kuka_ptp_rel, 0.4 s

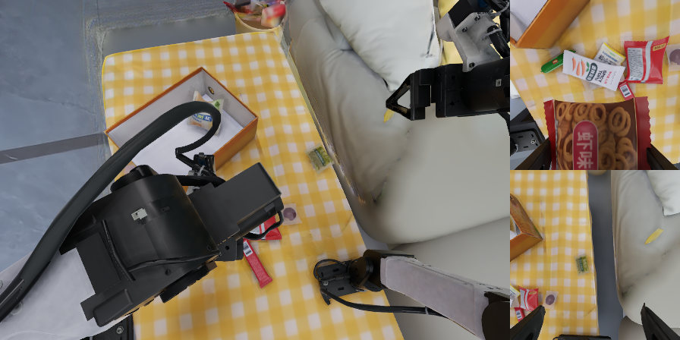R joints -13 77 100 -86 -7 -11, 272 -352 309, 47 2 -88, -1 -100 -3, 92. L joints -68 98 96 -83 -5 -57, 137 17 188, 12 -4 -99, -18 -98 2, 74. Camera 90 -17 612, 32 -15 -93, -19 -98 9

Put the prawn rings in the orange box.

L: PTP_REL {A1 18.65, A2 6.78, A3 8.54, A4 -1.62, A5 3.89, A6 38.92}
L: GRIP(72.8)
